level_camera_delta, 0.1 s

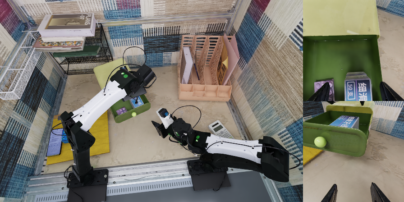R 14 728 368, -65 32 69, 73 -1 69, 50. L -115 642 480, -20 82 54, 91 -4 41, 76. Camera 901, -2 84 55, 100 2 0

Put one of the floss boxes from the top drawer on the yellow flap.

R500500500500500500501 L511504493495501494499
